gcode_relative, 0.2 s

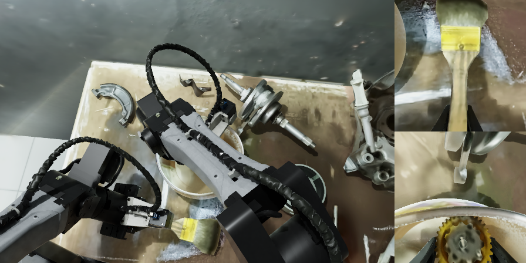R 301 0 34, 26 -39 -88, -44 -86 25, 64. L 134 108 22, 0 -56 -83, -100 0 0, 21. Camera 93 -5 700, 35 8 -93, 22 -97 0

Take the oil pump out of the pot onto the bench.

T1 G91 G1 X-0.9 Y2.4 Z28.2 A0.1 B-0.1 C0.4 S22.3
T2 G91 G1 X0.0 Y0.0 Z0.0 A0.0 B0.0 C0.0 S0.0
